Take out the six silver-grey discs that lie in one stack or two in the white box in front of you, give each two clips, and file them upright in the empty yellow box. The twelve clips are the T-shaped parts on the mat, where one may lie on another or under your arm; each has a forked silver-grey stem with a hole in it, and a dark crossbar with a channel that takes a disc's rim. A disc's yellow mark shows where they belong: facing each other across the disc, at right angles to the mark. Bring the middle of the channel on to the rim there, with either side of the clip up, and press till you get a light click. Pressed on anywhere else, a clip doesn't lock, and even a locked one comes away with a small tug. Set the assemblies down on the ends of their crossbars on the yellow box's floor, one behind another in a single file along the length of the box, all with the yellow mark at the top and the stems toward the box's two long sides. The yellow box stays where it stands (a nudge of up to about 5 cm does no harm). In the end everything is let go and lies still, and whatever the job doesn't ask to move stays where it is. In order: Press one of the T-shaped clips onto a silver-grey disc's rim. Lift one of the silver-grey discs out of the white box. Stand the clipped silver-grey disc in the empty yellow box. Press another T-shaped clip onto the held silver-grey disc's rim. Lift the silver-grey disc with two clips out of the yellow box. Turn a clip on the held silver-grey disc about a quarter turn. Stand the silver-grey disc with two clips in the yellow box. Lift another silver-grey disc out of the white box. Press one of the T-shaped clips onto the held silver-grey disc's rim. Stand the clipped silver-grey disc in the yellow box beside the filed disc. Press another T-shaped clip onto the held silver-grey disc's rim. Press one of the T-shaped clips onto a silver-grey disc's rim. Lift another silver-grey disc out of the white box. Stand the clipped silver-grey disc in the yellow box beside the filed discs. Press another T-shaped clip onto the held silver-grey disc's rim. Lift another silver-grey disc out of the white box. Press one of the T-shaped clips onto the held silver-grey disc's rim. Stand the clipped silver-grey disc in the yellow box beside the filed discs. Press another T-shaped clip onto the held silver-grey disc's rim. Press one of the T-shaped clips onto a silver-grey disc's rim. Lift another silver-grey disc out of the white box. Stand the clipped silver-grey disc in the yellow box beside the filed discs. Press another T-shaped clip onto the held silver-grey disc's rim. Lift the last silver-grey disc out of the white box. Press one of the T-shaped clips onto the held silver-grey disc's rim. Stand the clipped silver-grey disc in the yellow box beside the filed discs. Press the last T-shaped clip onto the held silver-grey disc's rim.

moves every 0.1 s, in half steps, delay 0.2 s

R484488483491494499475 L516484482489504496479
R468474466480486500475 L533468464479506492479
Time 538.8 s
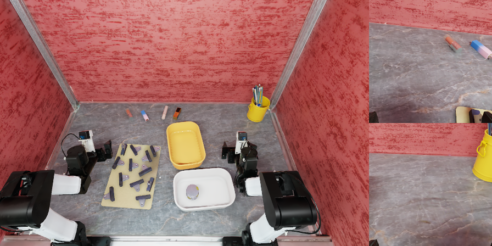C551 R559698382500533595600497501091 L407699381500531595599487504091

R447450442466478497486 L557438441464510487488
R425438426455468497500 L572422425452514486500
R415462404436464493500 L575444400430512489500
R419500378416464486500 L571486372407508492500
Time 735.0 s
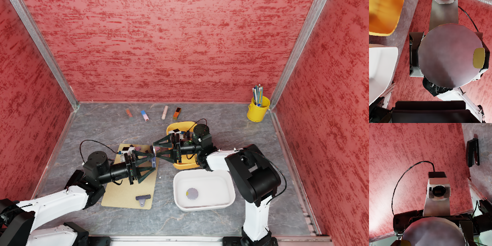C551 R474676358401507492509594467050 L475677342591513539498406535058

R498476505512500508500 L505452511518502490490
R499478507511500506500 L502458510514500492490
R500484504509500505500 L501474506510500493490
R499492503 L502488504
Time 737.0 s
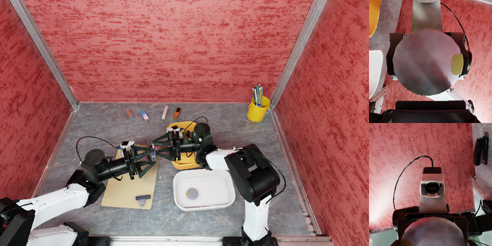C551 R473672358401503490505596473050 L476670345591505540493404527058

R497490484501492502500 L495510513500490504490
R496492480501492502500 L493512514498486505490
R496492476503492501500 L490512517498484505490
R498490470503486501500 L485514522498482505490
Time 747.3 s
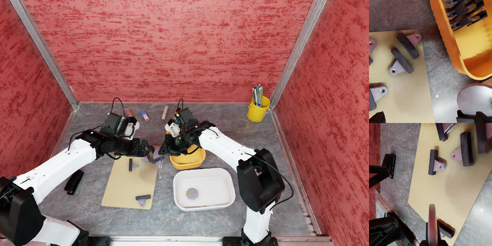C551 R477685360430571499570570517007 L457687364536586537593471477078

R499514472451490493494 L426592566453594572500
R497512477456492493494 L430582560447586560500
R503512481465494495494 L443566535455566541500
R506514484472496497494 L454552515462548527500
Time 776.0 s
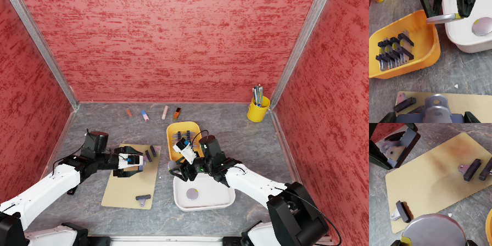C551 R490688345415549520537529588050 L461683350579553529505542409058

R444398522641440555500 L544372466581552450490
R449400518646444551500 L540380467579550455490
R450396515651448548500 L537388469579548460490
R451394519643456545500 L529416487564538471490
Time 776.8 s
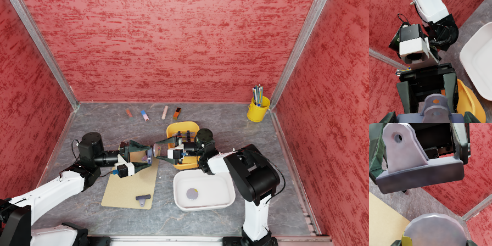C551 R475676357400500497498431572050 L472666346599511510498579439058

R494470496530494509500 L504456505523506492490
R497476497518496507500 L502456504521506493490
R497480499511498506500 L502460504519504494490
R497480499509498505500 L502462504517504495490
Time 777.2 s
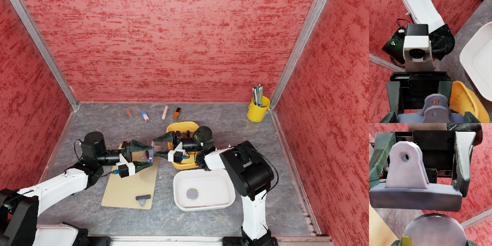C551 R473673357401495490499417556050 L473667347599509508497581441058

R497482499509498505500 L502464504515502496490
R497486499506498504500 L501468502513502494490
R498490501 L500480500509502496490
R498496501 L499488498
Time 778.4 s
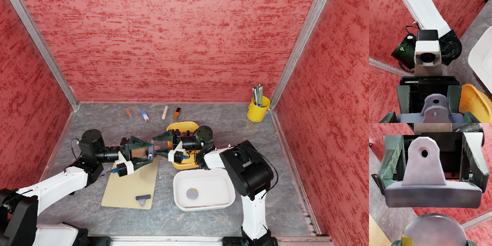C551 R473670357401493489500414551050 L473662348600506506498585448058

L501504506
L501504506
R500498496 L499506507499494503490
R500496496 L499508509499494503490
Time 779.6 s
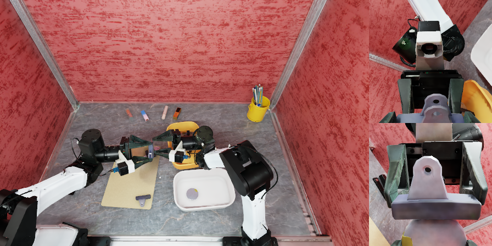C551 R473669356401492486500414552050 L473662349599506510499586448058

R497486473509492501500 L495520524496484506490
R502486473508494499500 L493520525497480508490
R501486478509494501500 L495516519498486505490
R500488485505496502500 L498508510501494502490
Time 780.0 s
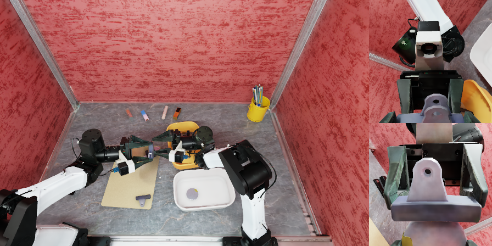C551 R473670356401492485499414552050 L473663349599507511499585447058

R502486484505496502500 L498508510
R502486484505496502500 L498508510
R502488484505496502500 L498508510
R502488484505496502500 L498508510
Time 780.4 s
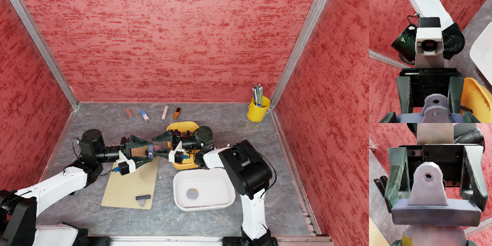C551 R473670355401492485499414552050 L473663350599508512500585447058

R500488485505496502500 L498508510
R500488485505496502500 L498510510501494502490
R500490485504496500500 L498510510
R500490485504496500500 L498510510
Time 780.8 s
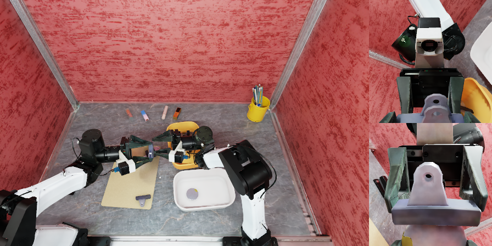C551 R473669355401492485499414551050 L473663350599508511500585447058

R501490487504496500500 L498510510
R501492487504496500500 L498512510499494503490
R500496489504496500500 L496512511496494502490
R501500493 L497510508496496502490
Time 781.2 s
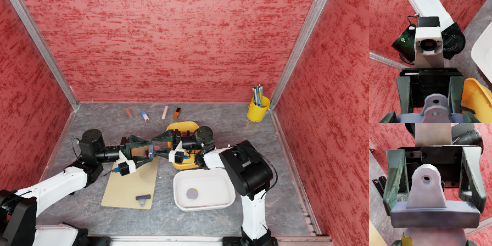C551 R473669355401492485500414551050 L473662350599507511500586449058

R501500493 L497512508496496502490
R499500498500498500517 L498502501498498501490
R499502503500500500517 L500494496500500500490
R498502505498502501511 L501494491
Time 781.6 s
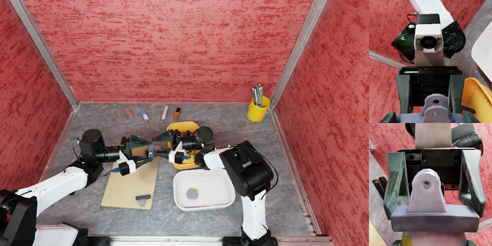C551 R473668354402492485499414550052 L473662350599507512500586449058

R500504515496506500500 L504496483497506499490
R518506516496508502500 L504496483497506499490
R538506518496510502500 L504496483497506499490
R549508514496522506500 L502502488484502503490
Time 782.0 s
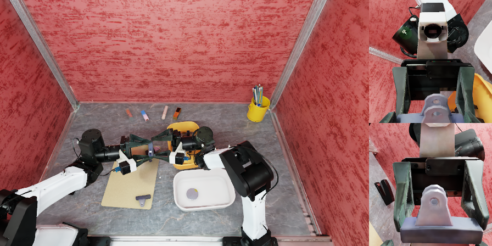C551 R473668353402492482498413549065 L473662351599508515501587450058

R550502511496534511500 L499508494467500505490
R535502511496556511460 L499514498448496511490
R517502519496574511460 L498514505434492513490
R511508535503592501471 L497524503417488520490
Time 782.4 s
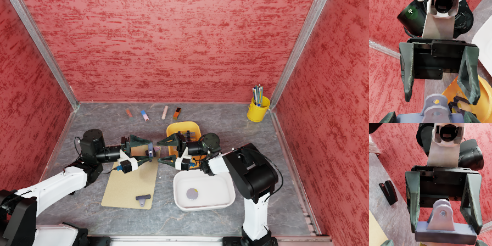C551 R479670348401491486501413549056 L472665353598512518501582442058

R508520549505604491491 L495544498403484527490
R514552559508610468495 L498556494400482530490
R523582564511614450500 L501564493399482533490
R530608559513610429500 L508562488404482535490
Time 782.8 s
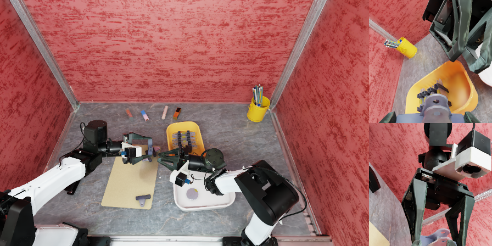C551 R479666342402487515518411541018 L471668358593529522501558419058

R537624551513606414500 L513552484408482535490
R542620547521602402500 L517544480414482537490
R549608542529598396500 L517540480416482538490
R545580544540594396500 L520536476418482542490
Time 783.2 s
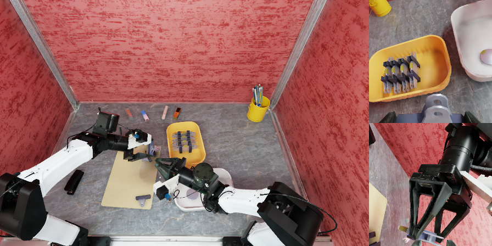C551 R477673339414505550509404525018 L471677362582555516506520402058

R539546546548590399500 L520534472419482544490
R523538549547576406500 L525526472428484540490
R515542550543564412500 L528520475436486534490
R517542560534552431500 L526512474449490524490
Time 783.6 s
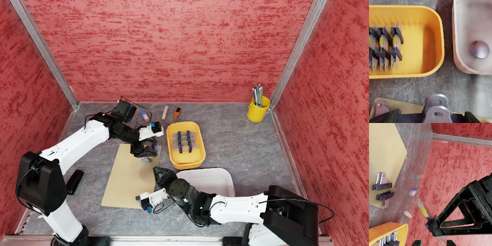C551 R475682338440524576473404508018 L474683364566575502516489402058

R518538568525542448500 L524506475461494515490
R519526566518532466500 L515500470472498506490
R516514558513526479500 L513494468480500500490
R516506548509522490500 L513490470483502496490
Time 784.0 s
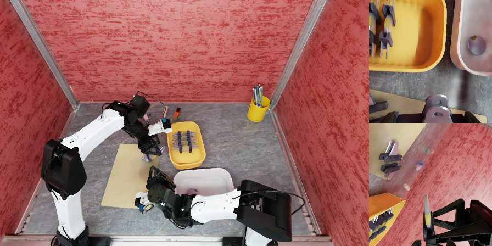C551 R473687343460527588446416501018 L476686366554583491524474406058

R516502537508520492500 L517490473487502495490
R515504530506518493500 L518488477488504492490
R514506529506518493500 L521488478490504491490
R514506529506518493500 L520488481490504491490
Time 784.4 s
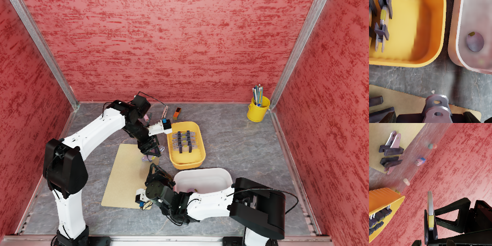C551 R474688345463526589443418500018 L475687364552585489526472408058

R514506529506518493500 L518492486492502492490
R515506524505516496500 L511496491493502494490
R513504516503512497500 L505498496
R509500507502508499500
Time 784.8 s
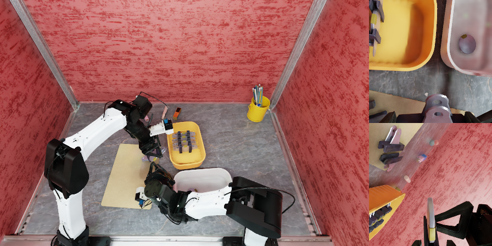C551 R474688348467525591441419501018 L477686362554583486525469408058

R503498503
hold
hold
R499504498
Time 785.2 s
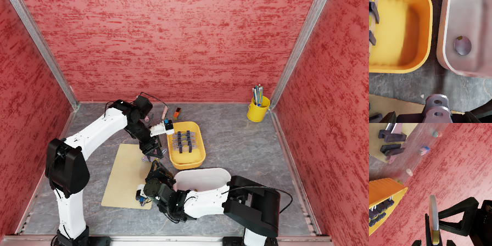C551 R475688349472524593441419503018 L478686362555582484524466409058

R497504499
R499504498
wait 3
R500500500 L502500499500498500490
R500500500499500503500 L504500498498496501490
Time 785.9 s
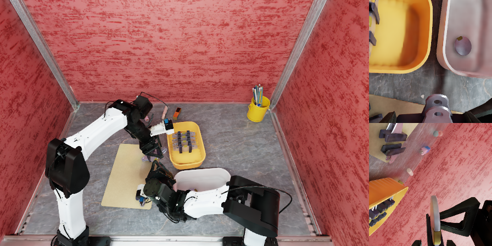C551 R476688349472524593441419503018 L478685362555582484524466409058

R501500502 L507500491496498500490
R502502504 L510498483
R503502503 L513498479493500499490
R504504505498500501500 L512498477493502499490
R503504503 L507498482495500498490
L503498488
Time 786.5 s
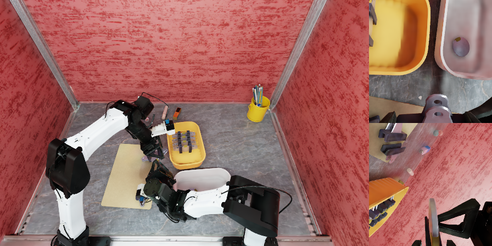C551 R476688350472524593442419504018 L479685361555582483524465409058

L502500488
L502500488
L502500490
L502500488
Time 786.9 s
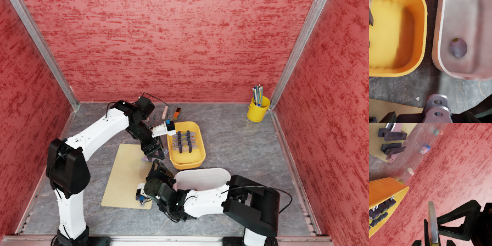C551 R476688350473524593442418504018 L480685360555582482524464410058

L501498491
L500496496
L501492497
L500490500
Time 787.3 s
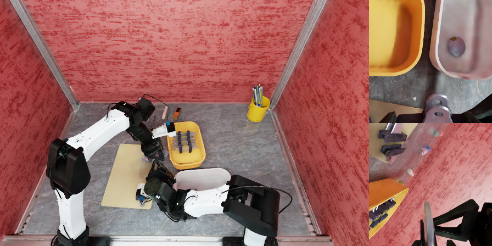C551 R476689350472524593442418504018 L480687359555581480524462411058

L500492500
L500490500
L500492500
L500496500
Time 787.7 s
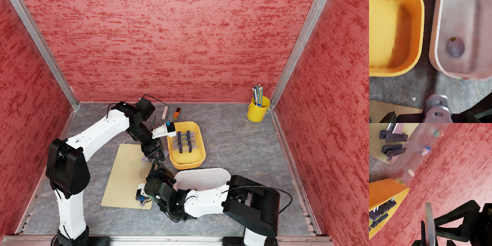C551 R476689350472525593442419504018 L480686359555581481524463410058

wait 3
R500496500 L498502501
L497502503501502502490
hold
R500496500
R500496500501502502482
R500496500501502502482
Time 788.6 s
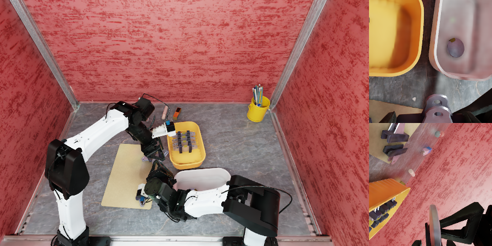C551 R476689350472525593442419504018 L480685359555581481524463410058

R500496500501502502494
R500496500501502502494
R500496500500502500494 L499502503
L499502503
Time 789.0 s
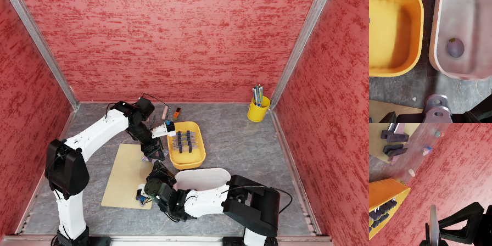C551 R476689350472525593442419504007 L480685359555581481524463410058

L499504503
L499504503499500503514
L499506503499500503513
L498508501498498501512
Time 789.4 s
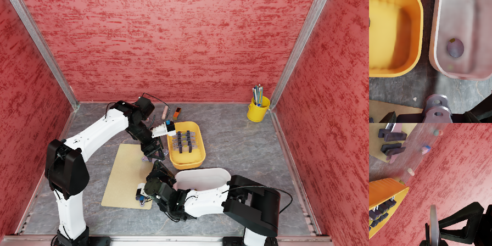C551 R476688350472524593443418504007 L480684359555581482523464410058

R498496501 L497512499
R496490502 L497514499
R496490502 L499514498
R496490502 L490490507500498500500
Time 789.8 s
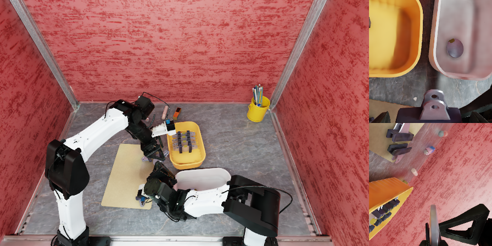C551 R477690350474526593440420506007 L480684359555581482523464409069

R496490502 L480466515502498499500
R496490502 L447470529509494505500
R496492502 L418478542514492512500
R515494526492498506494 L403528544518488521509
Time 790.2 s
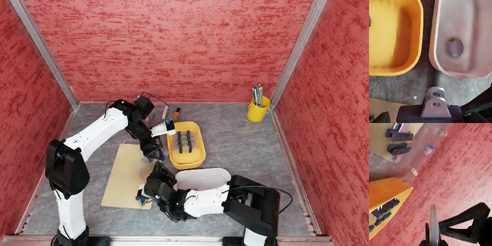C551 R477690350474526593441420506007 L479683360555581482523464409069

R536496548482496508494 L407560542523488527509
R565500581465494515494 L421594540528486534505
R582506595451490519494 L435604552538486534500
R574524586439482524494 L448590566545484529500
